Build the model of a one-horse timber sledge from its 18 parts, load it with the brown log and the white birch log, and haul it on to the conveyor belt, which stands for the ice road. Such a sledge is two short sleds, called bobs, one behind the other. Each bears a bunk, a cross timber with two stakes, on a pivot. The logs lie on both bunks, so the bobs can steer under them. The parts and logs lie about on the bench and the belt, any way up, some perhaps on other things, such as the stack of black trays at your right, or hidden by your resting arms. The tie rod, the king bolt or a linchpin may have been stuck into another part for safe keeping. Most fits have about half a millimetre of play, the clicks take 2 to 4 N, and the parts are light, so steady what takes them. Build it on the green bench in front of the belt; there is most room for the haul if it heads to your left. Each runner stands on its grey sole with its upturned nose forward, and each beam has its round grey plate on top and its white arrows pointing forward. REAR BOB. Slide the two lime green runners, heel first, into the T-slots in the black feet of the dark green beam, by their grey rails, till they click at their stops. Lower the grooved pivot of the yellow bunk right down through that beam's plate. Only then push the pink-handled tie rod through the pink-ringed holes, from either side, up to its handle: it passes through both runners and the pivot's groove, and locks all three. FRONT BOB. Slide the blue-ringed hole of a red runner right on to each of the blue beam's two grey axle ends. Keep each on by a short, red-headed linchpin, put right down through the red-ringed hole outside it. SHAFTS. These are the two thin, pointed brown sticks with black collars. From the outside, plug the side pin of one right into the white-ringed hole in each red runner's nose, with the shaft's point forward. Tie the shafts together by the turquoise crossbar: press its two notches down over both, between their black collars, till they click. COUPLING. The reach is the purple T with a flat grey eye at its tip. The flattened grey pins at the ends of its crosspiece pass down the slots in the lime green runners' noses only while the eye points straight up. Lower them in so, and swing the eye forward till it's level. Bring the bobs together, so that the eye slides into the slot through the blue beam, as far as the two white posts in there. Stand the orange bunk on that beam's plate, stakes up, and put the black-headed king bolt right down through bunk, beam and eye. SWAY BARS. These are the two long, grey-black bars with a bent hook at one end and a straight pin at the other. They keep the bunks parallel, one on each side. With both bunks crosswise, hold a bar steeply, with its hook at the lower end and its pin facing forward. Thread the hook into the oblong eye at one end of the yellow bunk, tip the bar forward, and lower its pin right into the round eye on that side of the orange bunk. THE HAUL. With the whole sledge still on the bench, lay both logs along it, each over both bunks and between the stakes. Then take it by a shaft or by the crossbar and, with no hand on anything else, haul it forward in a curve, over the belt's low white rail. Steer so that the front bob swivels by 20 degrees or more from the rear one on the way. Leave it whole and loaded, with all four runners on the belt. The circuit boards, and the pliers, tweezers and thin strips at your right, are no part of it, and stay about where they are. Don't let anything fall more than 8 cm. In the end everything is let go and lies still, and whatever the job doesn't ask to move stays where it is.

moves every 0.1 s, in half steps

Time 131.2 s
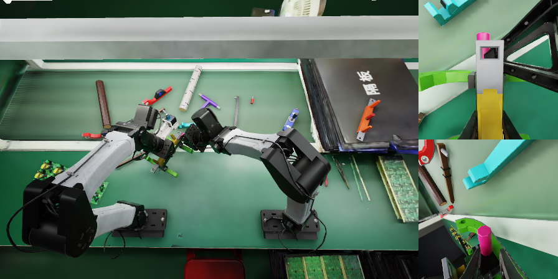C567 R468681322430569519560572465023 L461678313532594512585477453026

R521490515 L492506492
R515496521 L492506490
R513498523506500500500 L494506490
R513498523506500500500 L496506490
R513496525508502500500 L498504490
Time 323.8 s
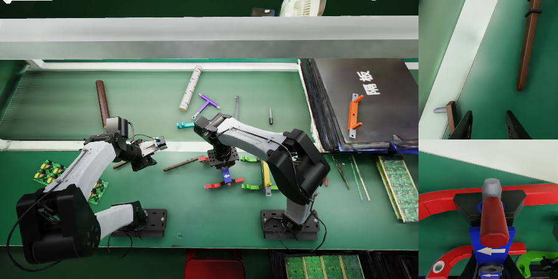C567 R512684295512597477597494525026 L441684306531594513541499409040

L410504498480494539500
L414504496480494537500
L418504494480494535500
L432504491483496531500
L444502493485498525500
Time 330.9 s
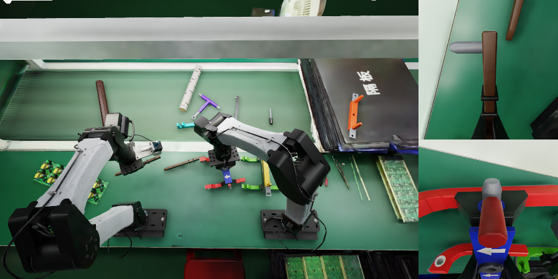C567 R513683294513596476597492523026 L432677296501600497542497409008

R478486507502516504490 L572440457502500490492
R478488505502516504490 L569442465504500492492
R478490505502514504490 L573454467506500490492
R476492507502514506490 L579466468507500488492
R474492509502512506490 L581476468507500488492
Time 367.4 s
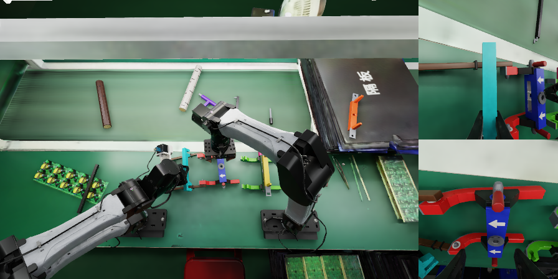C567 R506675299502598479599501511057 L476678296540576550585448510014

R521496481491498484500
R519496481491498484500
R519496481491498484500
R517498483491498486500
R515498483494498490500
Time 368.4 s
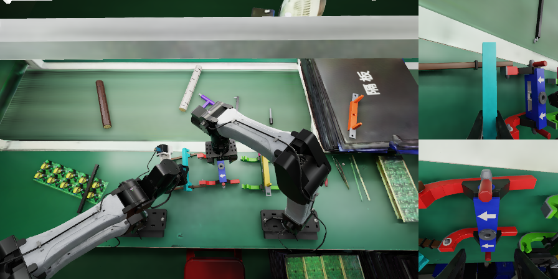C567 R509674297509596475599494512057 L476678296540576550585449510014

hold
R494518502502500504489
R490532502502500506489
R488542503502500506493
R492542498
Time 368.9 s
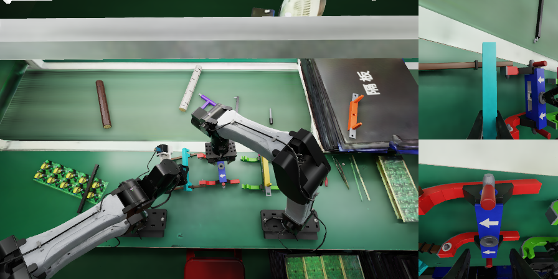C567 R509677297508597476599495512047 L476678296540576550585449510014

R494538496
R498532494
R500528492498500502500
R500526492
R500526492
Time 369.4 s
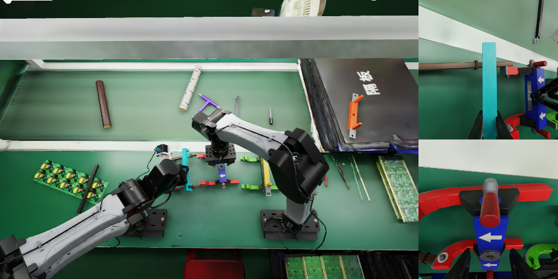C567 R509682297508597476599495513047 L476678296540576550585449510014

R502526490496500500500
R502522492
R500516494
R500512494
R500510494
R500510492
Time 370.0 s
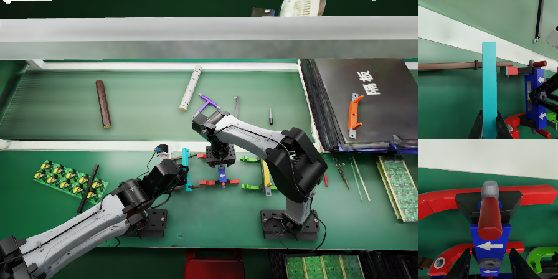C567 R509683296509597476599494513047 L476678296540576550585449510014

R500510492
R500508494
R498504496
hold
hold
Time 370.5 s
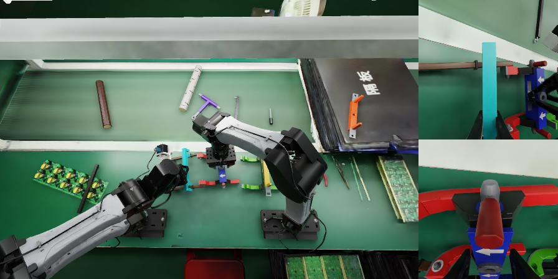C567 R509685296508597475599495513047 L476678296540576550585449510014

hold
hold
R500500500500500500460
R500500500500500500460
R500500500500500500474
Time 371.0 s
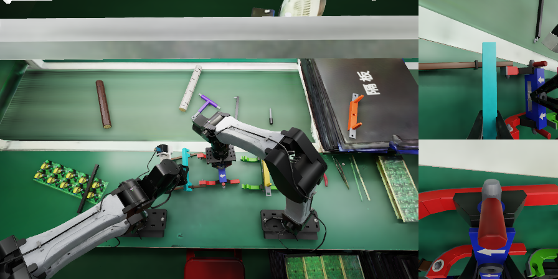C567 R509685295508596475599495513026 L476678296540576550585449510014

R502500500500500500476
R502500500500500498476
R502500500500500500475
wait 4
L500506500496500498490
L500512500490502496490
L502514498492502496490
L506514498494504496490
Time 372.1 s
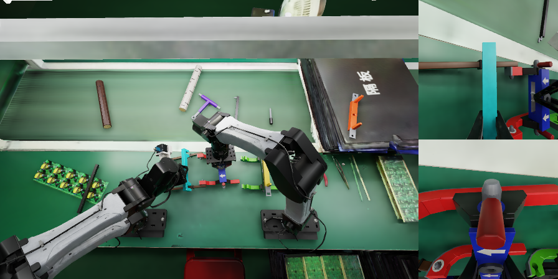C567 R509685295508596475599495513026 L475680296540578548585449512014

L510510494496506496490
L512506495498506496490
L508502502
L506500508
L503496512502498498490
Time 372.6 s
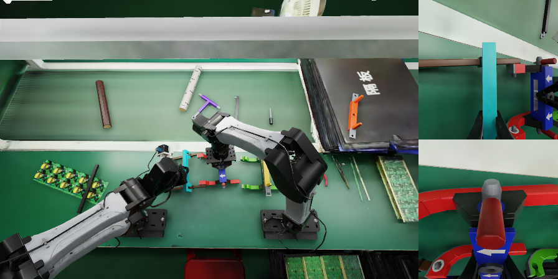C567 R509685295508597475599495513026 L476682295541578546585449511014

L501496514
L502494510506496498490
L504496508508496498490
L504500502508498500490
L502506496506500502490
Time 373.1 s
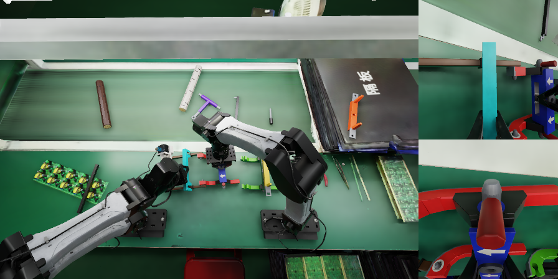C567 R509685295508597475599495513026 L476682296540577549586449510014

R504500500500500496490 L496510494502498502490
R508500500 L488514495498496504490
R514500499500500492490 L480520493496494506490
R520500497498500490490 L472524491494494510490
R522502497497500488490 L461532488493492516490
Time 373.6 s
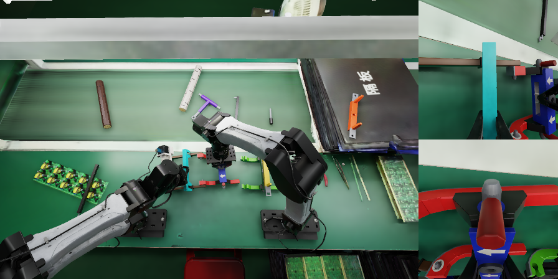C567 R509685295508597475599495513026 L476682296541576550585448509014

R526502495497500486490 L451538484489490523490
R524502495497498488490 L451538484489490533490
R524502495497498488490 L453536484488492541490
R520502495497498488490 L457532486488492549490
R516504495498498490490 L459530486488494553490
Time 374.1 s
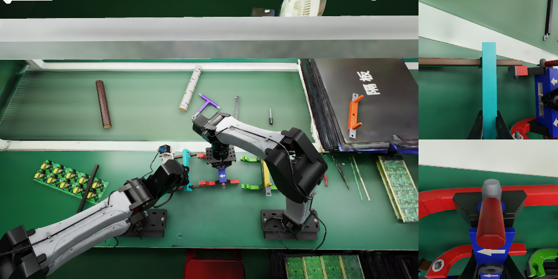C567 R509685295508596475599495512026 L476683296535580550589455510014

R512504495500498492490 L463526486488494551490
R508504498500498494490 L467522485490496548490
R504504498500498496490 L475518487490496542490
R500504500500500498490 L479514489492498536490
R500504500 L479514487491498528490
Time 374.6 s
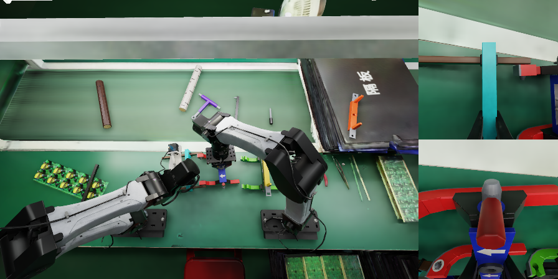C567 R509685295508596475599495512026 L477684296518586548596474510014

R498504502500500500490 L481512487493498520490
R496502500 L485508489495498516490
R496502502 L492506490495498514490
R496502502 L492504490495498514490
R496500502 L494500494496498510490
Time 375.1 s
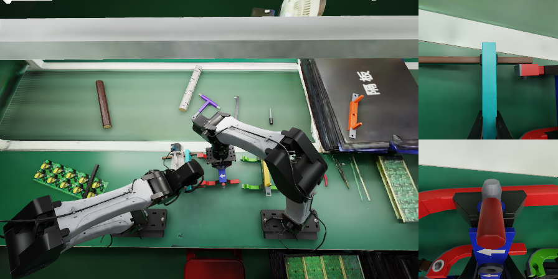C567 R509685295508596475599495512026 L477684296514587548597479510014

R498500502 L494496496498498506490
L494496496498498506490
L494498496496498506490
L492498496496498506490
L492498496496498506490
L492498496496498506490
L492498496496498506490
L492500496
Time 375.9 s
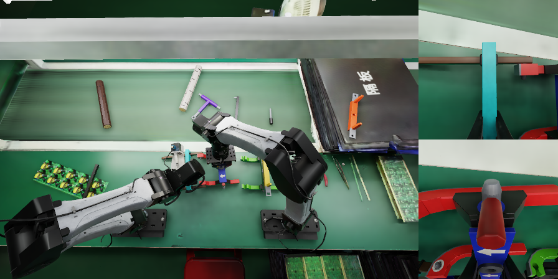C567 R509685295508596475599495512026 L477684296513587547597480510014

L494500498
L496500498
L496502498
L496502498
L496502500
L496502500
L496502500
hold
L496502500
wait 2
R494504504502500502490 L495518488494502504490
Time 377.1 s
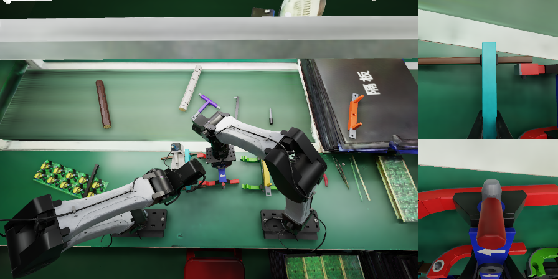C567 R509685295508596475599495512026 L477684296512588546598481511014

R488508505502500504490 L493536476488504509490
R484512507502500506490 L486550467483504513490
R482514509504500506490 L480560457479506517490
R482516509504500508490 L472558453477506517490
R482518507502498506490 L464560448473506517490
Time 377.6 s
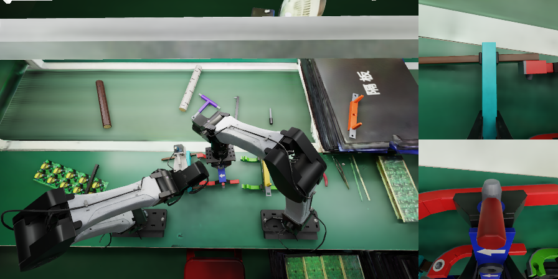C567 R509685295508596475599495512026 L477687296508588546598485511014

R486518505 L464554452475506515490
R490518504502498504490 L466550455477506515490
R494514502502500502490 L473538467482504511490
R496512502 L479530475486504509490
R500510500500500500490 L483522483490502506490
R500508500 L485522485492502506490
R500506500 L489518486494502504490
R500506502 L492514490496502502490
R500504502 L494510494
R500502500 L496506498498500500490
R502502500 L500502500500500498490
R502500500 L502500502502502498490
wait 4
R508498492498498496519
R513496487496498494519
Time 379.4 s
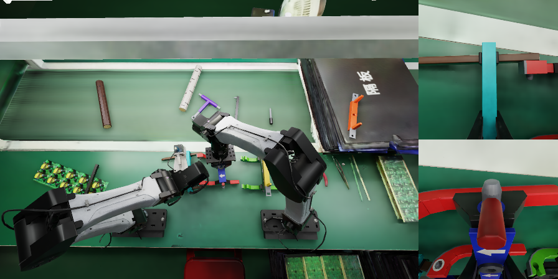C567 R509685295508596475599495512035 L477687296508588547598485511014

R514474491496498494518
R514454495496500494500
R504436506498500498500
R491424518504500504500
R495438514
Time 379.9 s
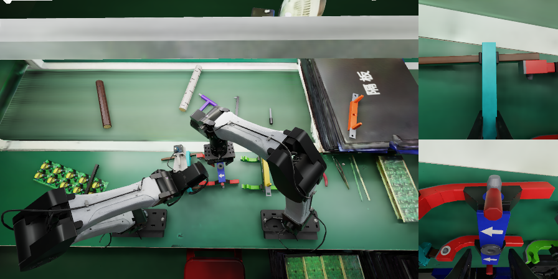C567 R507678297508596475599496514044 L477687296508588547598485510014

R504458504
R512472495
R512476495
R508476498
R508478500
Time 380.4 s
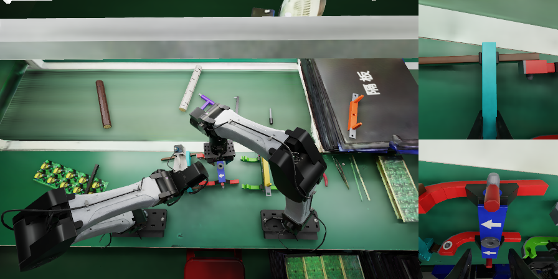C567 R508677297509596474599495514044 L477687296508588547598485510014

R504478502
R502482502
R500488502
R500496502
hold
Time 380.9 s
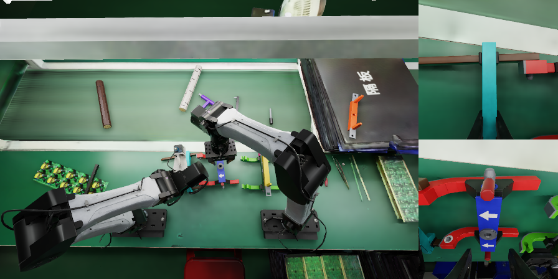C567 R508674297508596475599495513044 L477687296508588547598485510014

hold
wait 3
L486496495499502514490
L470494491495506528490
L466490494495508530490
L462488498497510530490
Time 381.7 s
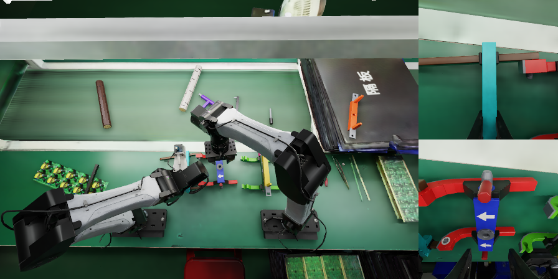C567 R508674297508596475599495513044 L476686295505589546599491508014

L452494494497512526490
L442496495497512520490
L450498494499510516490
L452504490497510512490
L462504490496510508490
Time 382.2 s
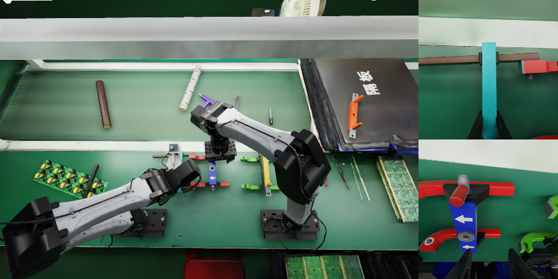C567 R508674297508596475599495513044 L468686295501589546600497503014

L466504492496510504490
L473504489496510496490
L480506491496510490490
L484508493497506488490
L488508495497504488490
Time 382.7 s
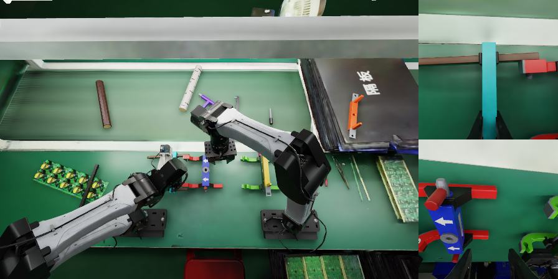C567 R508674297508597475599495513044 L462686295507589546600492501014

L492510496497502488490
L492510496497500488490
L496508496500500492490
L500504496
hold
